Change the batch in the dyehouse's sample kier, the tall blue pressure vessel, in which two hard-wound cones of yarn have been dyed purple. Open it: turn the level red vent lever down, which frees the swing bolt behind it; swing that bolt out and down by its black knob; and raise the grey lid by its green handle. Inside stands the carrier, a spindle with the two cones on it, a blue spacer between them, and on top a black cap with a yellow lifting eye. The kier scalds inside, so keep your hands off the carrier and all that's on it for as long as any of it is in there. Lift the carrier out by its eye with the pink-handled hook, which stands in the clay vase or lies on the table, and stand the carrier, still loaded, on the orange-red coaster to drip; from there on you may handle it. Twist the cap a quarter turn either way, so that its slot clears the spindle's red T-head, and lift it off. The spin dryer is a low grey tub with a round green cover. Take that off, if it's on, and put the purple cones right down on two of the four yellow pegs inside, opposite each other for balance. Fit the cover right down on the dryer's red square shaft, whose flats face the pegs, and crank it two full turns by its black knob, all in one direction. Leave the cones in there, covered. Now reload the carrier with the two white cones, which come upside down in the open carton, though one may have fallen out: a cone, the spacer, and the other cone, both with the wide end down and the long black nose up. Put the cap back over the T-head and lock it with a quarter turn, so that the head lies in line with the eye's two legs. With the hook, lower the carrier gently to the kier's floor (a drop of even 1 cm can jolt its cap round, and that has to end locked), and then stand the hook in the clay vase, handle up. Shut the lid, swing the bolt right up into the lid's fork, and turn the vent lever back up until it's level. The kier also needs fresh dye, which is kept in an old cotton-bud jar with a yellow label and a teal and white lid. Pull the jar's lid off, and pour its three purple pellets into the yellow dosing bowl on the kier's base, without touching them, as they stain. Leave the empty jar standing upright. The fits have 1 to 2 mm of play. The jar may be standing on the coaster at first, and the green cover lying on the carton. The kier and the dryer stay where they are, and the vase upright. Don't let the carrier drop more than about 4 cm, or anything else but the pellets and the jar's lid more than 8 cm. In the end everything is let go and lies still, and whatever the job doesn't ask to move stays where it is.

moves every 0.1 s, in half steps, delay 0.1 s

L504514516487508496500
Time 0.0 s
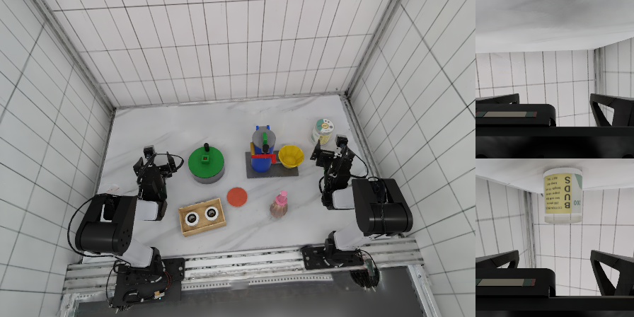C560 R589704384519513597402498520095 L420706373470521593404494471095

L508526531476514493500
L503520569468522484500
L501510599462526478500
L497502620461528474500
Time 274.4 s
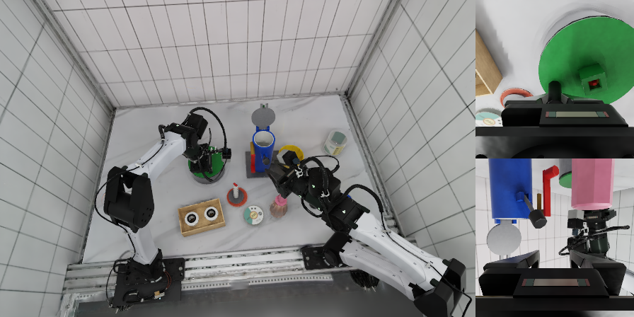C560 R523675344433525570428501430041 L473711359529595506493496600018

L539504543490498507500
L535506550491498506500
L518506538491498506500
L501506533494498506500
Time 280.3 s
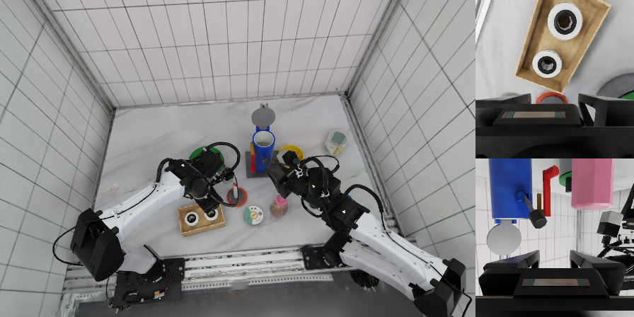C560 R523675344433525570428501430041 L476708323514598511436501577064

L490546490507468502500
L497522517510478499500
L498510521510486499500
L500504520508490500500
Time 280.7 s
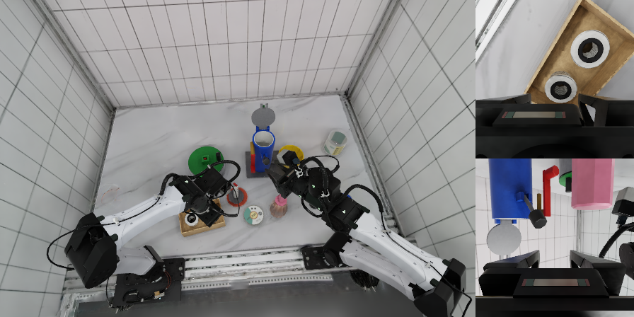C560 R523675344433525570428501430041 L475715317512599510427501569064

L497502517508492500500
L496504515507492502500
L496502515507492502500
L494502514507492502500
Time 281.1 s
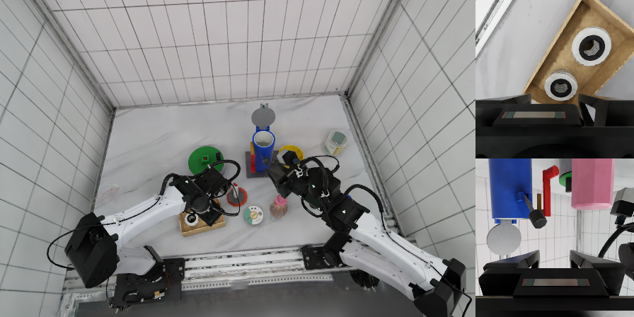C560 R523675344433525570428501430041 L476715318512599511426502568064

L494502511506494503500
L494502508504496501500
L497502506
hold
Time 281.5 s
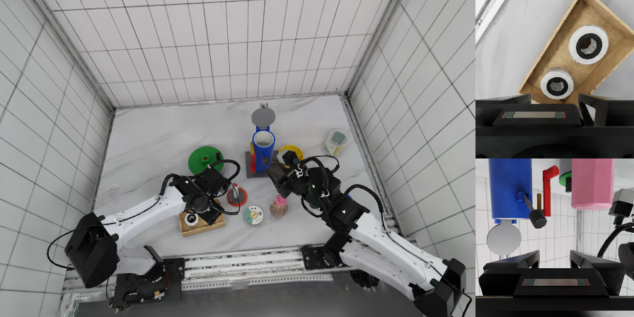C560 R523675344433525570428501430041 L475716319511598514425499566064

hold
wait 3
L504506504
L508514509503500497500
L507526507
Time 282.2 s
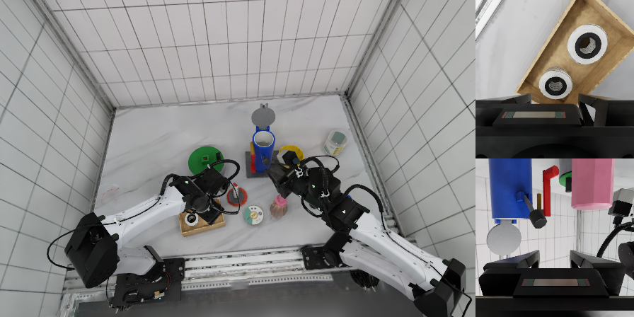C560 R523675344433525570428501430041 L475716320511598515424499565064

L506534506
L504532504
L508524506
L507520507
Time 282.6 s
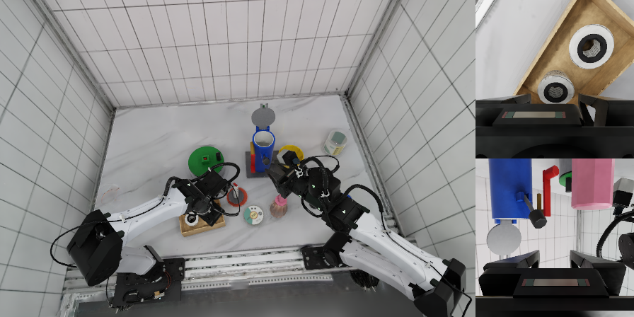C560 R523675344433525570428501430041 L475721320512598515424499565064

L506514506
L501514501
L497514497499500501500
L494516494
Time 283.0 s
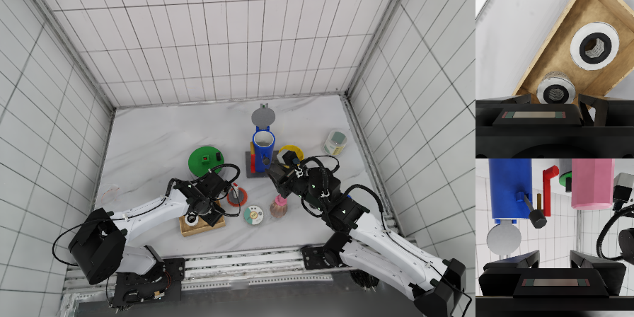C560 R523675344433525570428501430041 L476723321512598516424499565064

L496512496
L497508497
hold
hold
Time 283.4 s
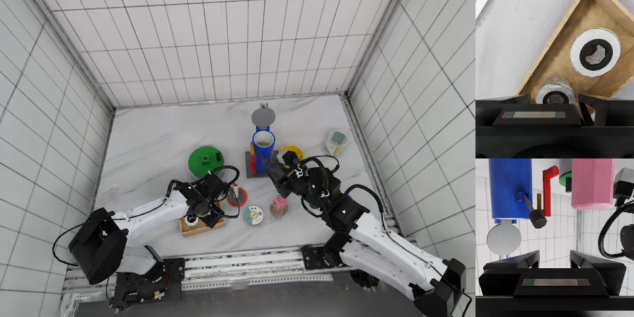C560 R523675344433525570428501430041 L475725320512598515424499565064

hold
hold
hold
L499502499499500501480
L500500500499500501480
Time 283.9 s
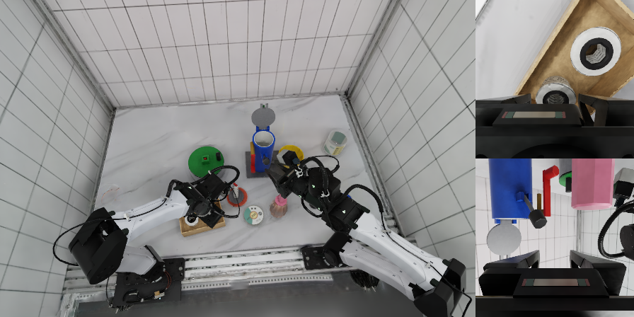C560 R523675344433525570428501430041 L475725320512598515424499565059

L500500500499500501488
L501500499499500501494
L501500499499500501494
L501500499499500501494
L501500499499502501504
hold
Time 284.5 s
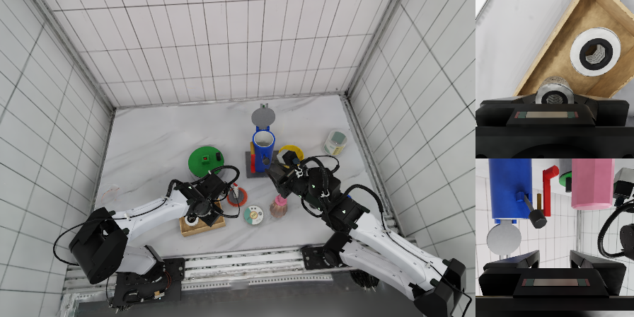C560 R523675344433525570428501430041 L475725320511598515424499565050

hold
hold
hold
R499500490491492508540 L496482496
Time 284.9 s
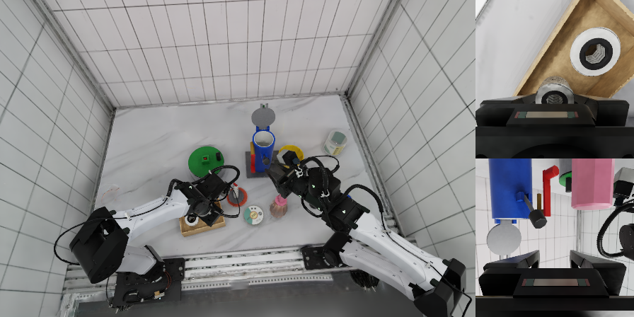C560 R523675344433525570428501430041 L475725320511598515424499565050

R497500480486484517540 L493466493497502503500
R512494475473482532522 L490444490
R526492472461482546500 L490426490497500503500
R539484476457482556500 L493412490
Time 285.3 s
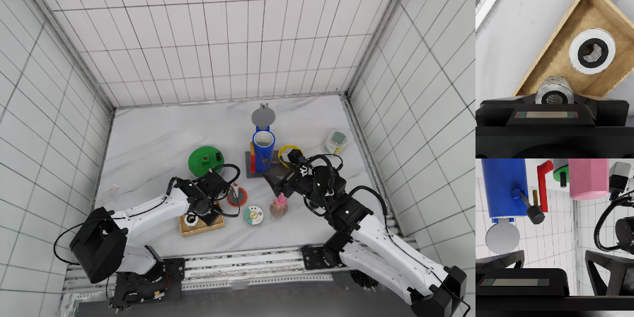C560 R525673343429521567430491429081 L474721319509599513424498565050

R538478479457480562500 L494408489500500497500
R540472486457482564500 L507400499500496486500
R538468493458480566500 L517394506500492472500
R541464502461482566500 L542386535505484448500
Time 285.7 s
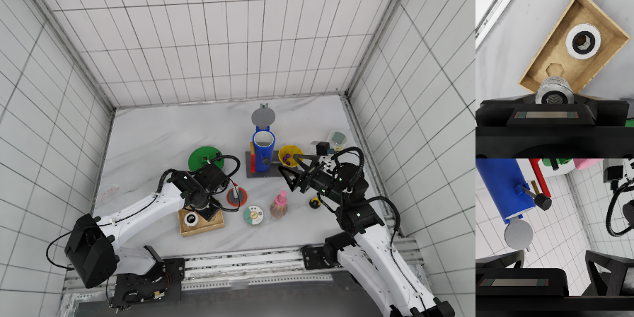C560 R536668345425511566436459434082 L475709320511598514424500565050

R541460508462484565500 L560384559511478428500
R541462513464486563500 L568384567510478418500
R541460516467488563500 L577380570511480414500
R542462523465490565500 L585374573510484412500
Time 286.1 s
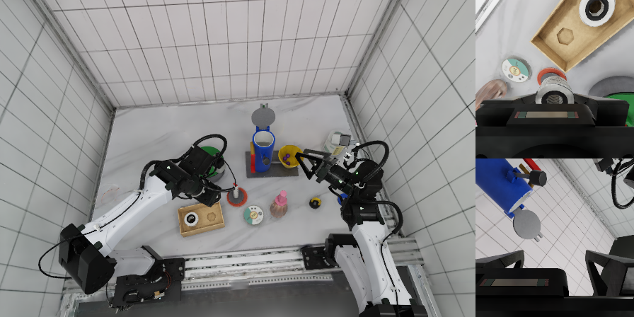C560 R546663349425499566453431445082 L480696329534592519418519554050

R542462529465492565500 L589370575510488410500
R542464537464496566500 L594360576511494405500
R543466544464502566500 L595358578511498405500
R511480531471502548500 L601352575513504404500
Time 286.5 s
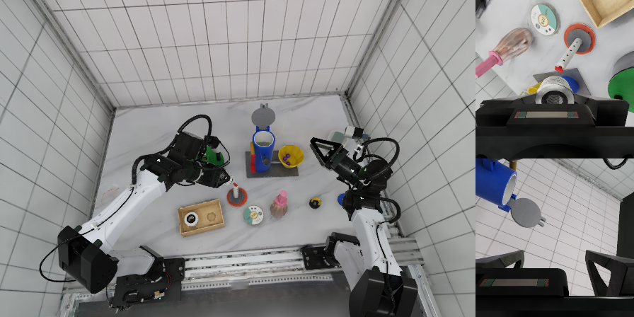C560 R553659357428488568479410462082 L490684340562574525425548545050

R481496521478500529500 L604340572515510404500
R473494507491500514500 L612336561517518405500
R479498504496500507500 L618336550520526406500
R497500506497504506500 L620344537521530413500
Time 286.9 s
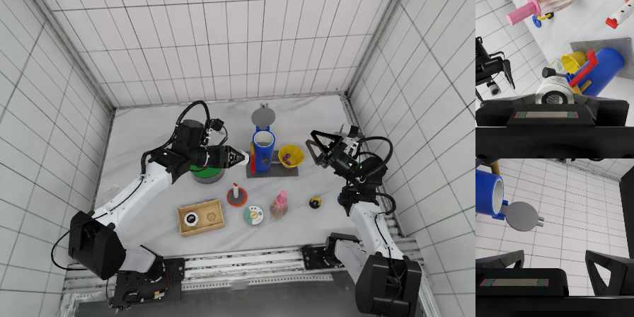C560 R551659360428485568493404472082 L503672352585546525447574542050

R501500504 L618350527522534417500
R501500504 L620360514522540423500
L619370507524542427500
L609392503522538439500
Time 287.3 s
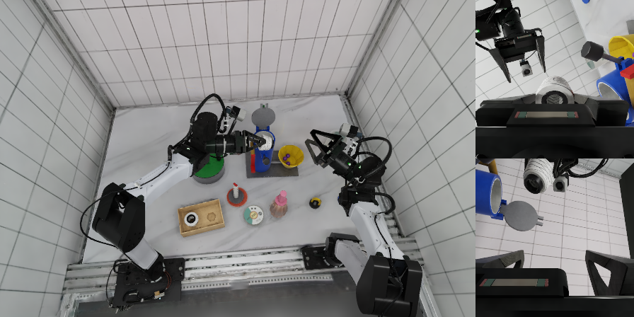C560 R551659360429485569494404473082 L519666359596520517474586543050

L598406497521534449500
L568428490517526463500
L543448486512518475500
L516452482513512482500
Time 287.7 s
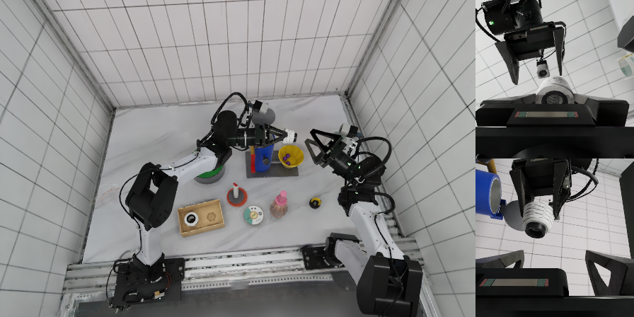C560 R551659360430485570494404473082 L538664364600500503499590543050

L504446485516510485500
L500440483519508485500
L499440484519508485500
L499444484520506486500
